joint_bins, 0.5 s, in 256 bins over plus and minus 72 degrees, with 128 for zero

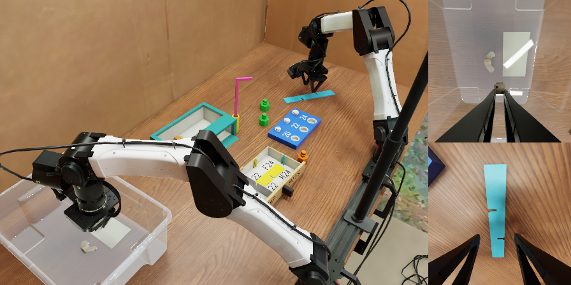R joints -33 130 104 -65 0 -87, 362 -489 51, -1 1 -100, 81 -59 -1, 56. L joints 26 137 129 -74 3 23, 453 457 110, 15 1 -99, 3 -100 0, 14. Camera -44 666 779, 46 -60 -66, -79 -61 0

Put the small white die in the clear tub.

128 128 128 128 128 128 158 128 128 110 146 128 128 0
